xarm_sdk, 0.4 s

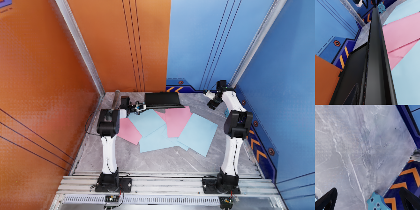R 552 -383 107, 43 -13 -89, 63 -67 40, 93. L 515 139 90, 30 -93 -19, -78 -12 -62, 28. Camera -140 54 873, 65 1 -76, 1 -100 0
right.set_servo_cartesian([551.9, -383.1, 107.2, 155.8, -11.7, 48.4])
right.set_gripper_position(844)
left.set_servo_cartesian([515.1, 138.8, 89.5, -107.3, -49.9, -148.8])
left.set_gripper_position(251)

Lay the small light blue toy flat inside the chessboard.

right.set_servo_cartesian([526.8, -423.7, 127.5, 152.6, 5.8, 62.0])
right.set_gripper_position(850)
left.set_gripper_position(239)
